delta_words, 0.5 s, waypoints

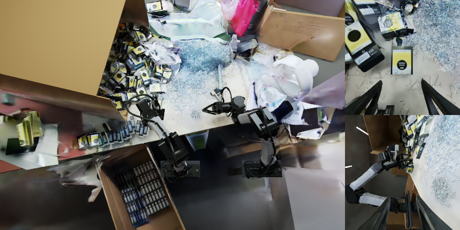R 184 1336 386, -100 1 -10, 0 99 15, 48. L -102 1381 395, 9 87 49, 99 -1 -16, 78. Camera 1437, 0 97 26, 100 0 0

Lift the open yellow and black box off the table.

R left 5 up 2 away 2 tipaway 1 ccw 1 tipleft 1 open 1 L right 0 tipaway 0 close 1
